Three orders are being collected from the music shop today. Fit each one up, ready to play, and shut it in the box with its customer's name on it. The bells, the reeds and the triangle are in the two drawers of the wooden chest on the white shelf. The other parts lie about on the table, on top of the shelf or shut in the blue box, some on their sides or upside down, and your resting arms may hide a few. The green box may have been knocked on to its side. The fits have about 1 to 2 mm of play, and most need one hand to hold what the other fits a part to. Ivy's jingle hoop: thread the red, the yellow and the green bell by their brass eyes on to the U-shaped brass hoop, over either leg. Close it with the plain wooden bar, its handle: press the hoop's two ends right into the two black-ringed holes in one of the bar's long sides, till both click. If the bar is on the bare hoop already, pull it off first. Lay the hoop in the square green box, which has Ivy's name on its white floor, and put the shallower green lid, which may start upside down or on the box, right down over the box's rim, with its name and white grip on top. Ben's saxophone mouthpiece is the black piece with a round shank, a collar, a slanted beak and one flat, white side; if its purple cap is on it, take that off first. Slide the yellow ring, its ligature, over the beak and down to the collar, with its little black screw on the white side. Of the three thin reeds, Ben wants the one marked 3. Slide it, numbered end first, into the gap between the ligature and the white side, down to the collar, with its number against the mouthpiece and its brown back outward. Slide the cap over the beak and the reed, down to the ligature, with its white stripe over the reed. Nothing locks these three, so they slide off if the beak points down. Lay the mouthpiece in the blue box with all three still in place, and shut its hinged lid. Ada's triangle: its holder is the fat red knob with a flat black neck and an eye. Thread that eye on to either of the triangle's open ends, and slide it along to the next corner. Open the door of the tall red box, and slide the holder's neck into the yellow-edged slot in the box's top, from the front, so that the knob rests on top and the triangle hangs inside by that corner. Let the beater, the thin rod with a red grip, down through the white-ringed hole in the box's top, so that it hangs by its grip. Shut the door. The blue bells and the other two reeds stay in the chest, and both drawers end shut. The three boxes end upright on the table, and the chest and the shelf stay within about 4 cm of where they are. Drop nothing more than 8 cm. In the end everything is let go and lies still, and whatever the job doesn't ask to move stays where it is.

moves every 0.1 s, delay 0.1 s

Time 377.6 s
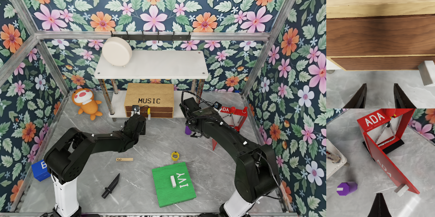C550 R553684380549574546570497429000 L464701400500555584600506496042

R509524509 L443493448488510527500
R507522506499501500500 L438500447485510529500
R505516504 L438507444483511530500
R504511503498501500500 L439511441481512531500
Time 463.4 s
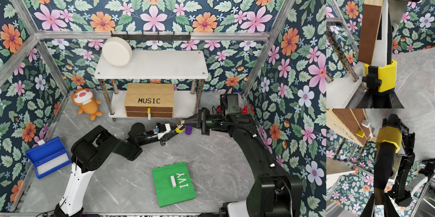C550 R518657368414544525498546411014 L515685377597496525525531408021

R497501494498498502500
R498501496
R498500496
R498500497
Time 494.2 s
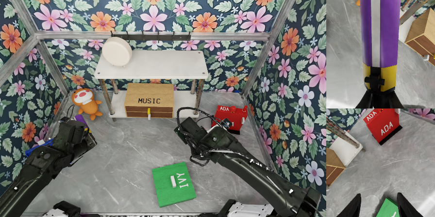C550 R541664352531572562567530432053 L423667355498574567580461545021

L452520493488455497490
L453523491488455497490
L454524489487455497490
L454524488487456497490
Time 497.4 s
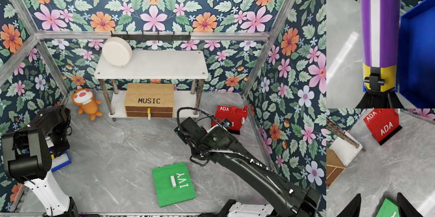C550 R541664352531572562567530432053 L376703358469593479444500583021

hold
L501508507505501497490
L501516513508502494490
L501515515509502494490
L501517516510501493490
L502518514509502493490
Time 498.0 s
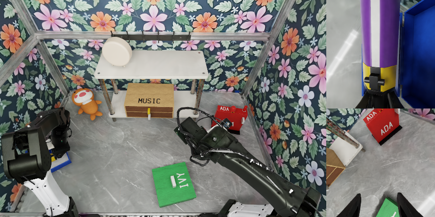C550 R541664352531572562567530432053 L375707358471594481443500582021

L502519511508502492490
L502517510508502492490
L502514511507502493490
L502512511507502494490
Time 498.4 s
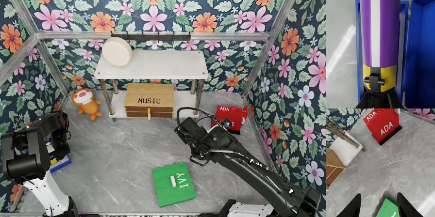C550 R541664352531572562567530432053 L375711357476596484443500582021

L502509511506502495490
L502509508505501495490
L501509506504501495490
L501509504503500495490
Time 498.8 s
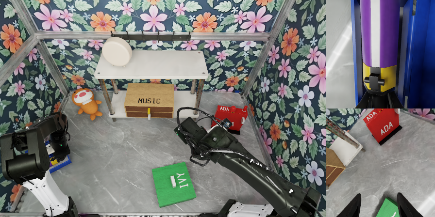C550 R541664352531572562567530432053 L375713357478597486443500582021

L502507505503501496490
L502506507503501496490
L503505508503501497490
L502505508503501497490
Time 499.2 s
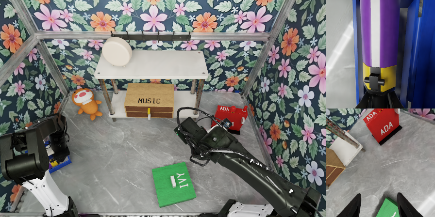C550 R541664352531572562567530432053 L375714356480597485442500582021

L502505508503501497490
L502505508503501497490
L502504507503501497490
L501503505502501498490
L500501503
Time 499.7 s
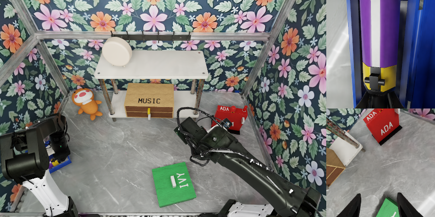C550 R541664352531572562567530432053 L375715358481597487443500582021

hold
L501501502
L501501502
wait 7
L500499502
L500498502
L500498502
L500498502
L500498502
L500498502
L500499502
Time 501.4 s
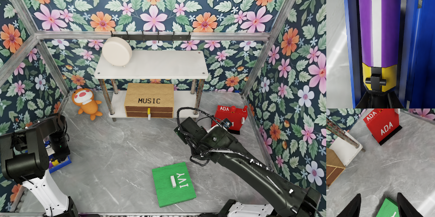C550 R541664352531572562567530432053 L375715358482598487443500582021

hold
hold
hold
hold
L500499500500500501514
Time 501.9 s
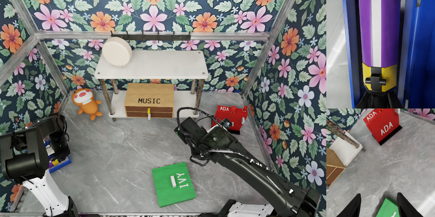C550 R541664352531572562567530432053 L375715358482598488443500582021

L500499500500500501512
L500499499500500501509
L499499498
L499499497
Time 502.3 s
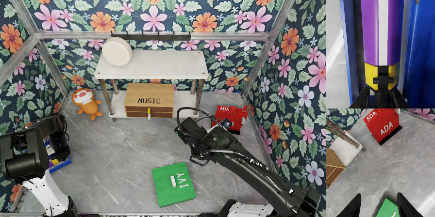C550 R541664352531572562567530432053 L375715359483598489443499582032

L499499497
L499499497
L499499497
L499499497
L499499497
L499499497
L500499497
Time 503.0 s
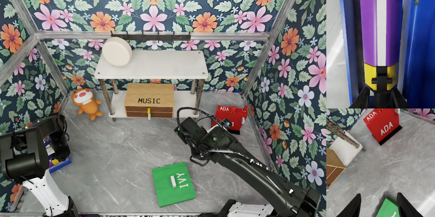C550 R541664352531572562567530432053 L375715359482598489443499582032

L500499497
L501500498
L501500498
L501500498
L501500498
hold
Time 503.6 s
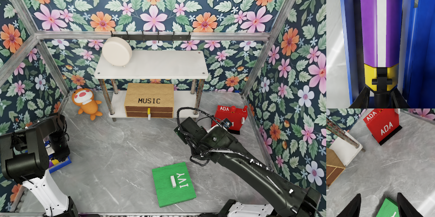C550 R541664352531572562567530432053 L375715358482598488443499582032

hold
hold
hold
L501492497499500499510
L502486493497500499510
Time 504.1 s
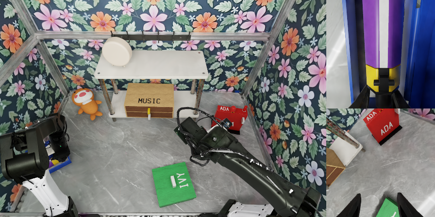C550 R541664352531572562567530432053 L375715358482598487443500582035

L503479493497500499505
L502474495
L501466498498503499500
L500461499498506499500
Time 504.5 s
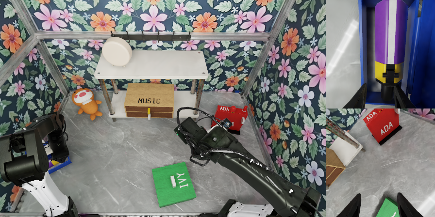C550 R541664352531572562567530432053 L376711356483597485443503582042

L495461506498519499500
L492464509498531500500
L489475511496541501500
L486483512495547501500
